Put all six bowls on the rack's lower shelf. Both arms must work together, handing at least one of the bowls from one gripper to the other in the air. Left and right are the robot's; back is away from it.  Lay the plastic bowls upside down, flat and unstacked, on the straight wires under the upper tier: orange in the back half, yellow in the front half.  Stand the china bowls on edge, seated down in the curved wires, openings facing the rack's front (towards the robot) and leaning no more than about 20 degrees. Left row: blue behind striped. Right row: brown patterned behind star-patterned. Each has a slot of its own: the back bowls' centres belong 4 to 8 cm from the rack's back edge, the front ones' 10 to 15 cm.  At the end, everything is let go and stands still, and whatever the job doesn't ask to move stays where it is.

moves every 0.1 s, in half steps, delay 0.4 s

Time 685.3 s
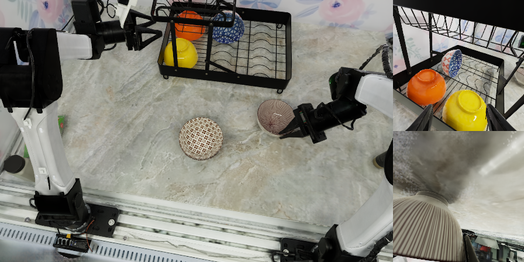C565 R563672323435575495535524410007 L475647400595512530532484407063

R503464495501498494494
R502436510512494486494
R500412524521490480494
R497398543536484474494
R498394559546482474494
R498402563550482473494
R501410565550482471494
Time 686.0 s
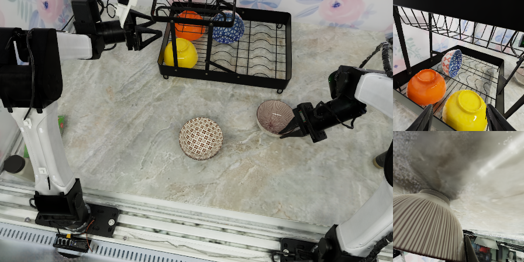C565 R562670323439579494538523411007 L475647400595512530532484407063

R501414569554480471494
R501412579558478470494
R503410589562478469494
R505408601568478468494
R506412610570478468494
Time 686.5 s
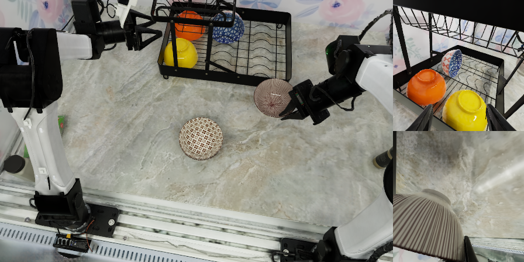C565 R561658332453588505553533422007 L475647400595512530532484407063

R505416617569478466494
R505422627571478466494
R506432635571478466494
R507448641569478466494
R508452647569480464494
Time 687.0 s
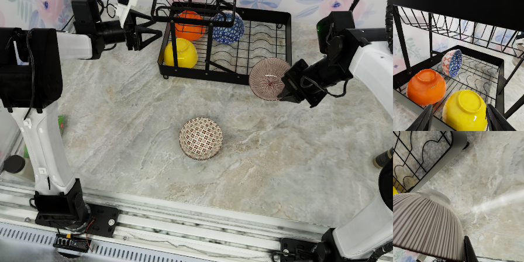C565 R560651344467592521569539439007 L475647400595512530532484407063

R506446621559486474494
R502438623562484473494
R501434628566482473494
R492446635574480469494
R484456634576480467494
